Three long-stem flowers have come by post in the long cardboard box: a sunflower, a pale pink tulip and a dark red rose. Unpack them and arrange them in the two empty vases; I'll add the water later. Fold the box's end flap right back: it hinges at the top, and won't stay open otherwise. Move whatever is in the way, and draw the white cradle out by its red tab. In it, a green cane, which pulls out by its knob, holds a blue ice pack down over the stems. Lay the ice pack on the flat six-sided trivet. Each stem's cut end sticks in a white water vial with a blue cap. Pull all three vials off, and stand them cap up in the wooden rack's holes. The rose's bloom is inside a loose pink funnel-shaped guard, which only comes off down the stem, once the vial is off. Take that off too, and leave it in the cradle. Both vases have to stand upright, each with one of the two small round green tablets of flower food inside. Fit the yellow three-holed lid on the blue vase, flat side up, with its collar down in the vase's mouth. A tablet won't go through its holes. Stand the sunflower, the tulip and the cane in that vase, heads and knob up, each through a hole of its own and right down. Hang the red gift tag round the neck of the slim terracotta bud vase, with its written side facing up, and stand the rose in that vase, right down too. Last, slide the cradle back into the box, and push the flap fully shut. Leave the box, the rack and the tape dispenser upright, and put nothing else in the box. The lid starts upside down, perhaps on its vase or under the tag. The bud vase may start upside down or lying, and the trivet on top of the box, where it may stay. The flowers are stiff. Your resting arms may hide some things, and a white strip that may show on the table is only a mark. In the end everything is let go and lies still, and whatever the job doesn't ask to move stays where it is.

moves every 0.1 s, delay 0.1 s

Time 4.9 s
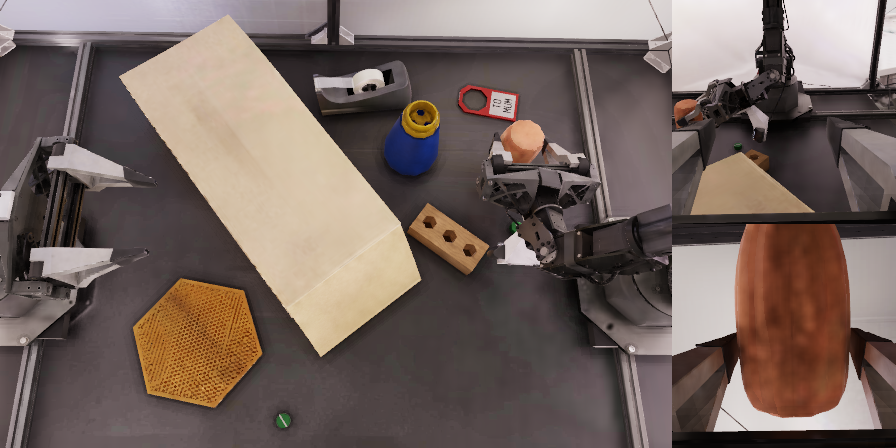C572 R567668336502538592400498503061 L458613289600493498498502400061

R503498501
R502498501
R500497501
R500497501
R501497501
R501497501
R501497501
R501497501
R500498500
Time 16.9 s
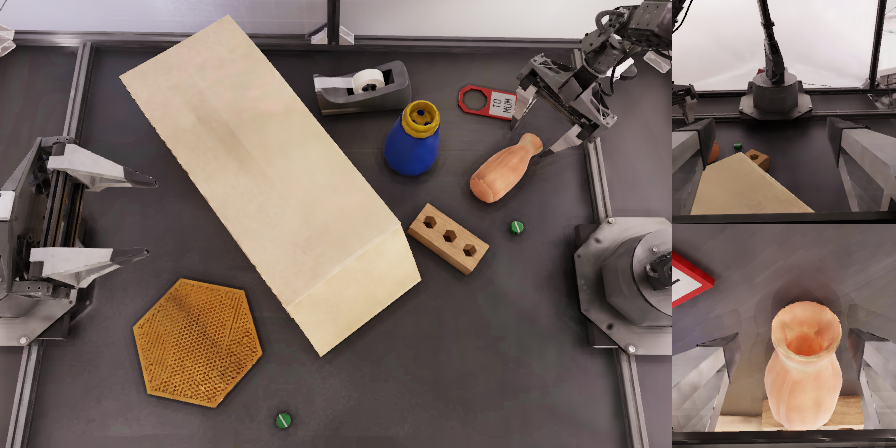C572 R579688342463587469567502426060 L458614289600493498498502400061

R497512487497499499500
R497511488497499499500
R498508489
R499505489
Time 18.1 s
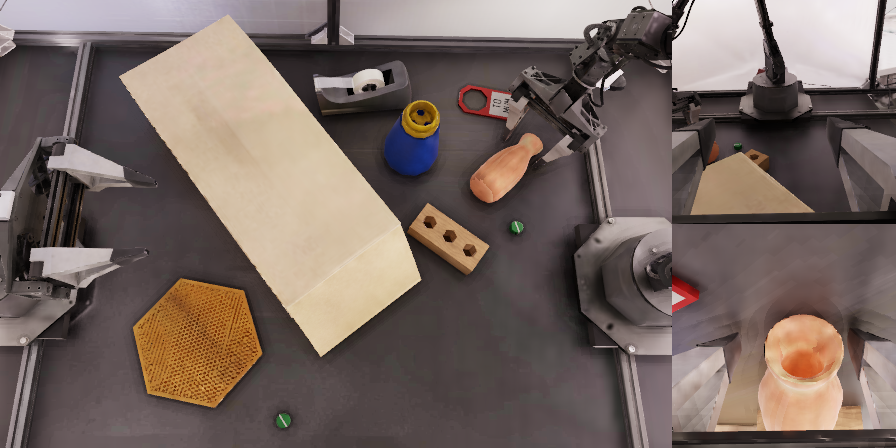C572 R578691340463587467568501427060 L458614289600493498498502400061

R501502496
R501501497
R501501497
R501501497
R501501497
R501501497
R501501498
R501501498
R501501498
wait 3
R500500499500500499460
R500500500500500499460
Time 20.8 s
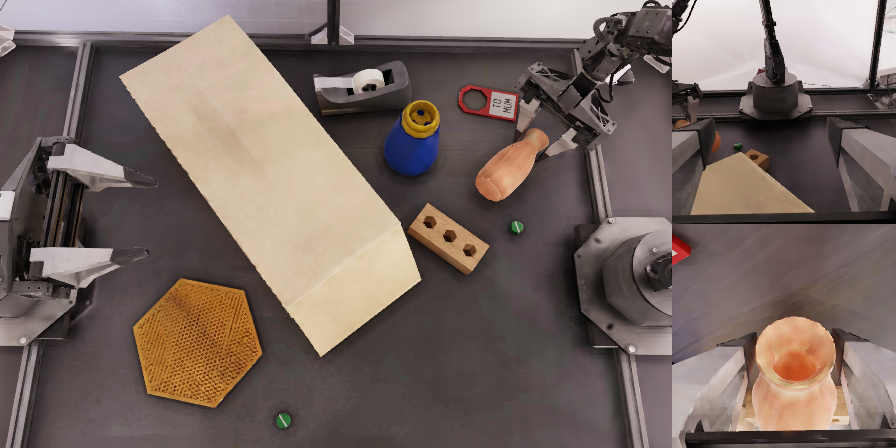C572 R578683339462587468575509434041 L458614289600493498498502400061

R495481500519478516490
R495486500519478517490
R495487500519478517490
R494487500519479517490
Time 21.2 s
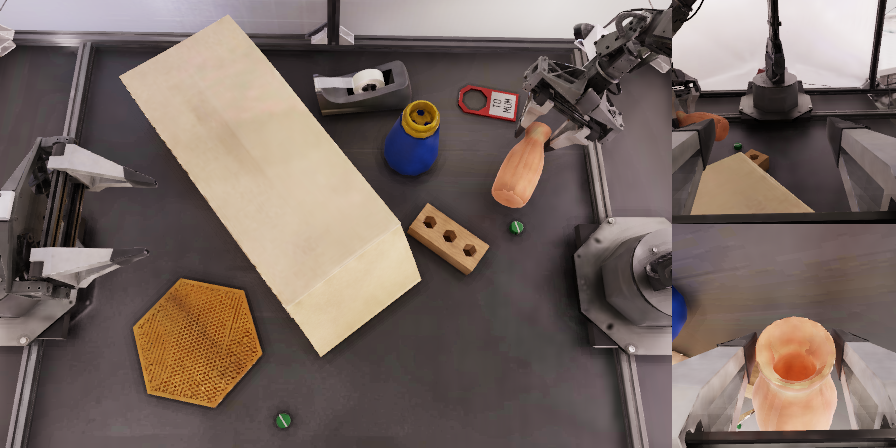C572 R577679338454585475585534460041 L458614289600493498498502400061

R494487500519479518490
R494487500519478518490
R494487500519479518490
R494486499519478518490
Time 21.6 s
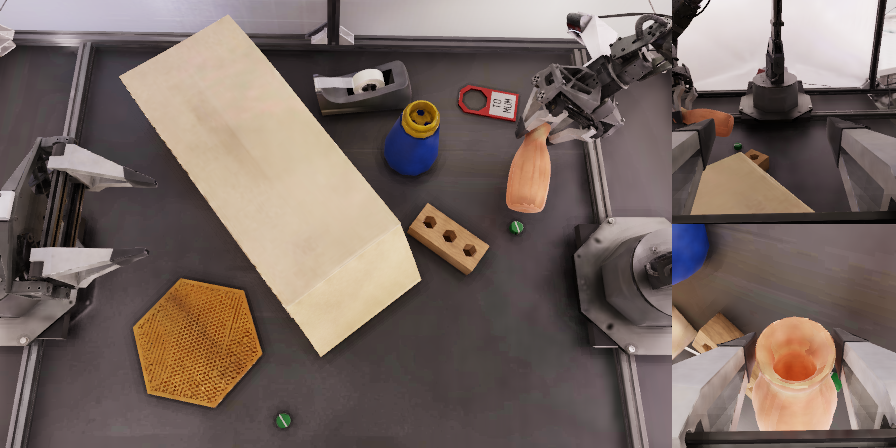C572 R576676338443580480582557496041 L458614289600493498498502400061

R494486499518478518490
R493486499518478518490
R494486499518479518490
R493486498518478518490
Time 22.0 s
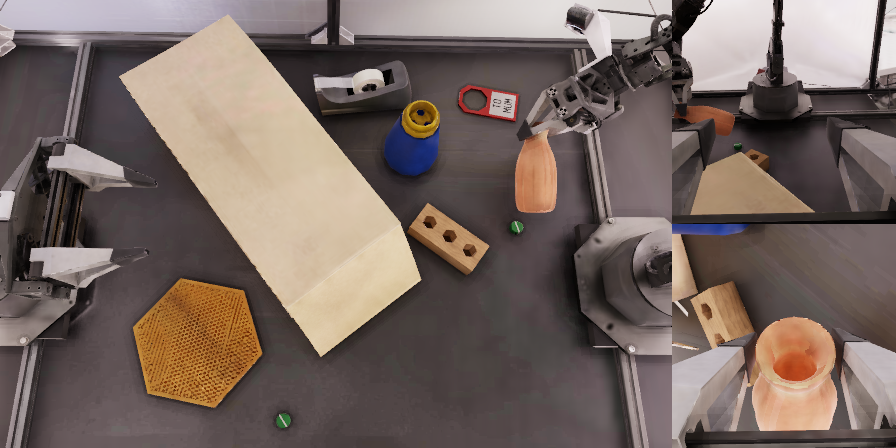C572 R574672337433571479561569538041 L458614289600493498498502400061

R494486498518478518490
R494487498518478518490
R494487498517478518490
R494487498517478518490
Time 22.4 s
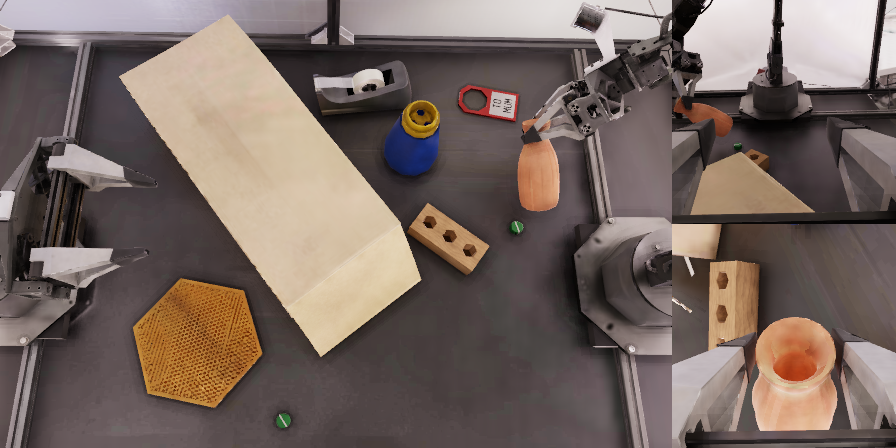C572 R572669336426563475535567566041 L458614289600493498498502400061

R494487499517478517490
R494486502518478518490
R494486502518477518490
R494486502518477518490
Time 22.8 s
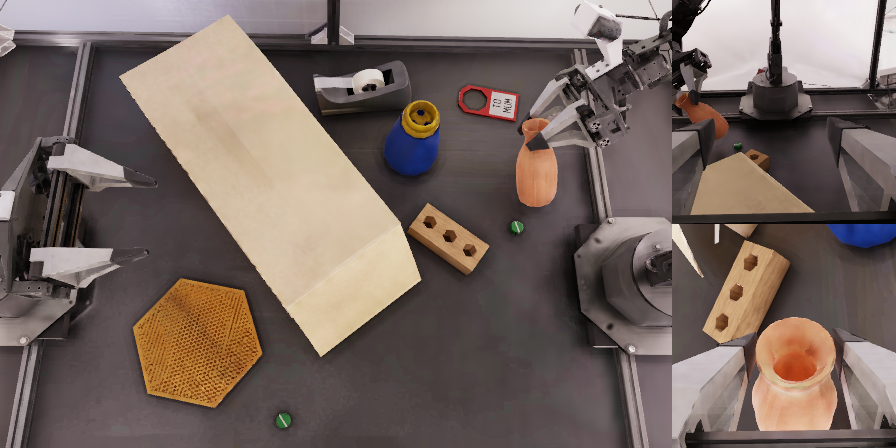C572 R570665334423554465496551586041 L458614289600493498498502400061

R494486502519477518490
R494486500519477518490
R494486500518476518490
R494489499518476517490
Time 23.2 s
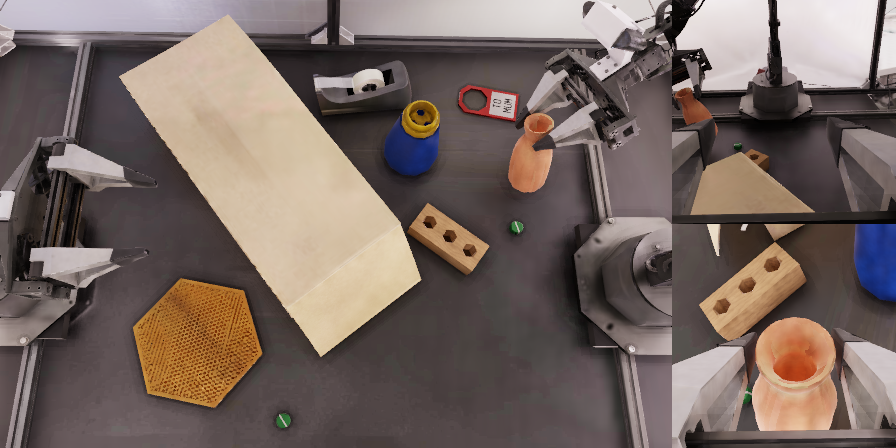C572 R569662333424547455463525590041 L458614289600493498498502400061

R494491499518476517490
R495503500513483513490
R496515501507489508490
R497512503503495504490
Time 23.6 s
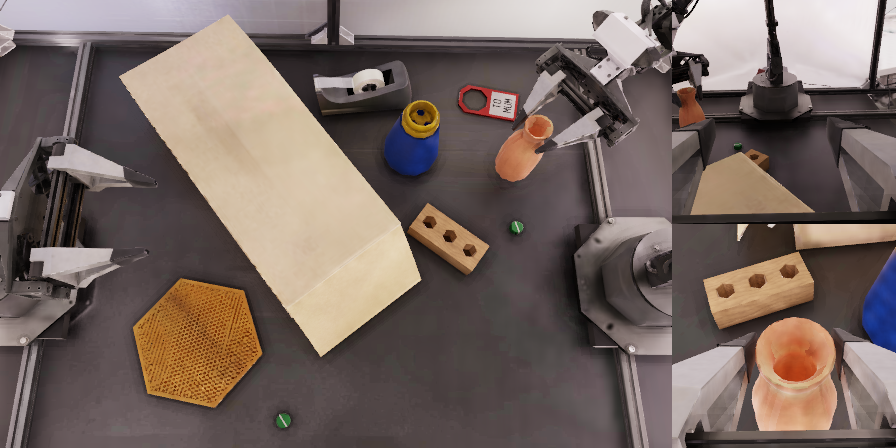C572 R568662332428545447443504582041 L458614289600493498498502400061

R497505502501498502490
R497499503
R497498502
R497498502
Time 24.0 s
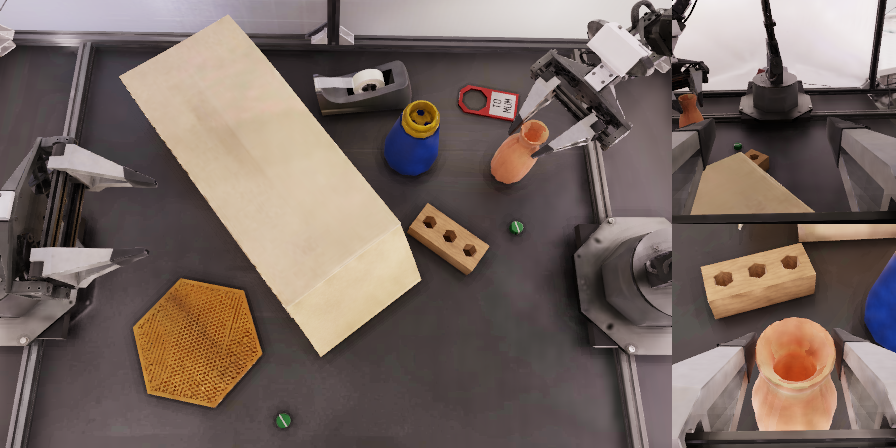C572 R567665332428544446441502581041 L458614289600493498498502400061

R497497502
R497497502
R497497502
R497497502
R497497502
R497497502
R497497502
R498497502
R498497502
R498501502
R498504502
R498506503502500500490
R498507502
R498504501
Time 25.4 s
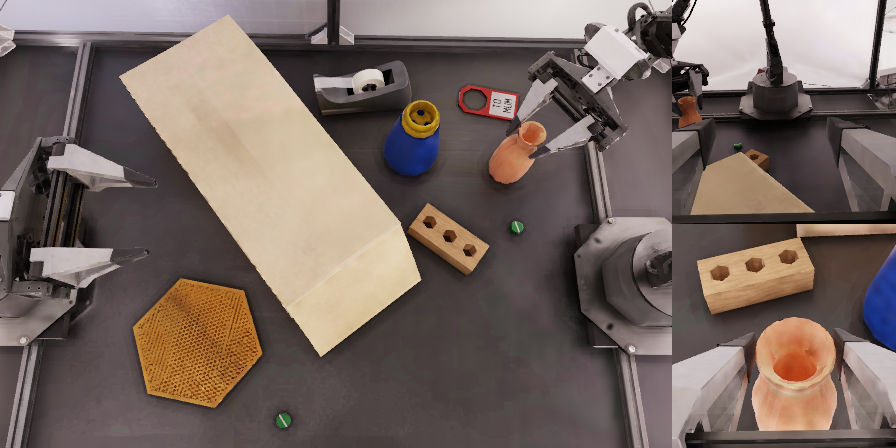C572 R567667333428545447441500581041 L458614289600493498498502400061

R498502500
R498500499
R498499499
R498499499
R498499499
R498499499
R498499499
hold
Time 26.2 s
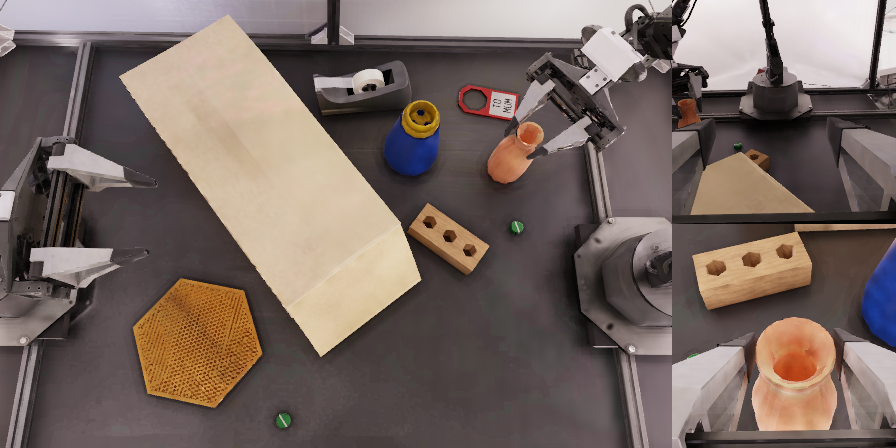C572 R567668333428545447441500580041 L458614289600493498498502400061

hold
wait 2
R500500500499500501521
R500500500500500500521
R501500500500500500518
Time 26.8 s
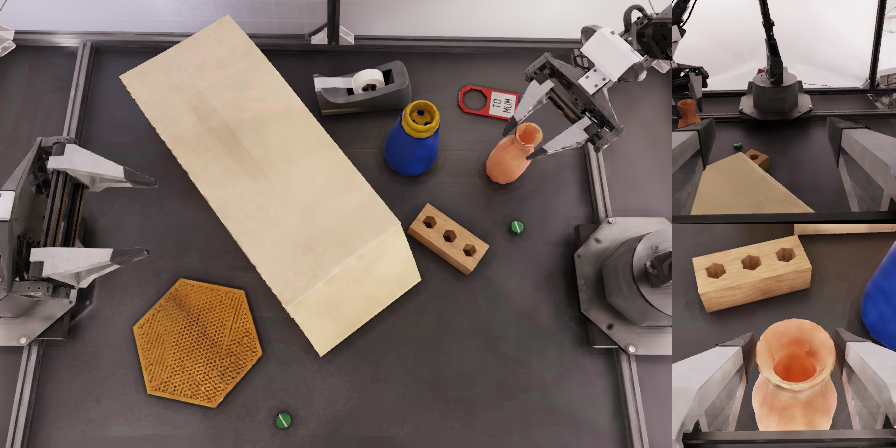C572 R567667333428545447441500580057 L458614289600493498498502400061

hold
hold
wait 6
R507495506
R514491512
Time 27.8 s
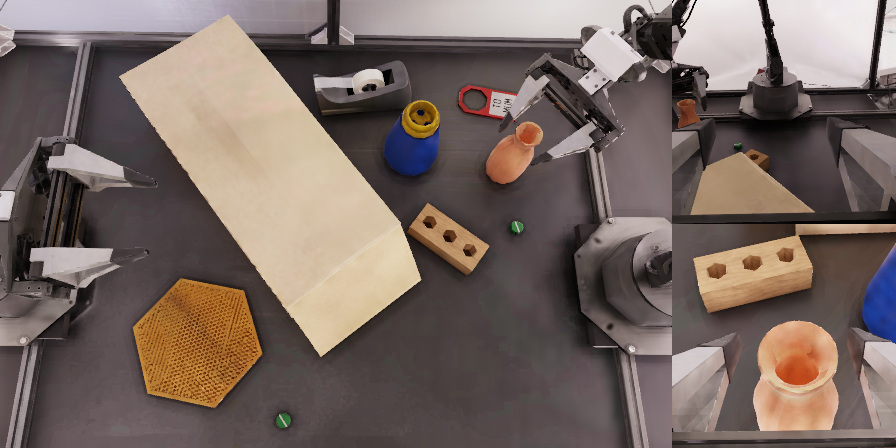C572 R567667333429545446440500580060 L458614289600493498498502400061

R522485520
R527482524
R524484521
R519487517
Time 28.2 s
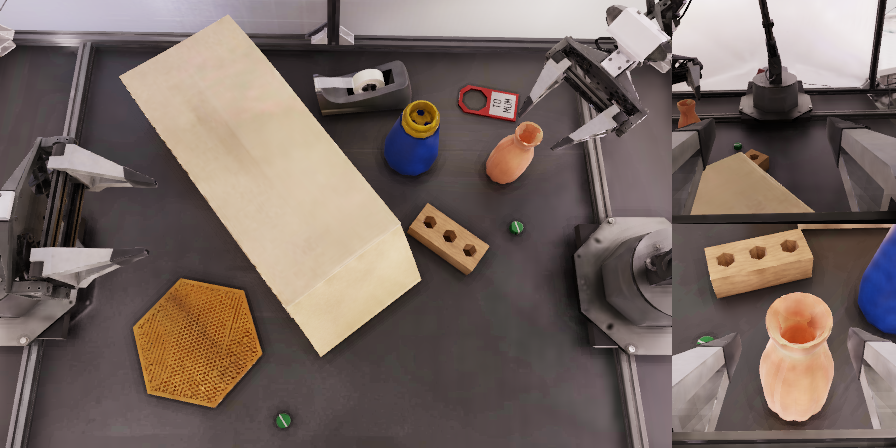C572 R575662338428544446440500580060 L458614289600493498498502400061

R510493511
R505496507
R502499504
R501499504
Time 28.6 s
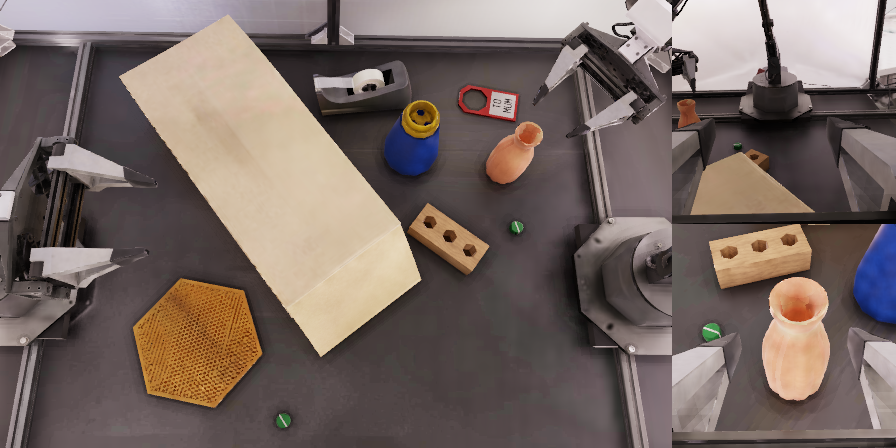C572 R577661340429545446439499580060 L458614289600493498498502400061

R501499504
R501499504
R501499504
R501499504
R501499504
R501499504
R501499504
R501500503
hold
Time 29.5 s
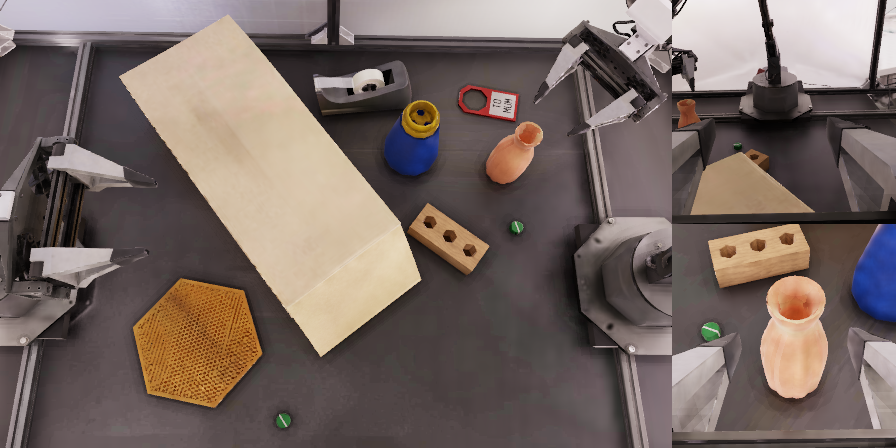C572 R578661341429545446440500580060 L458614289600493498498502400061

hold
hold
R499491496506494498476
R498481491512487495476
R495483479520477492486
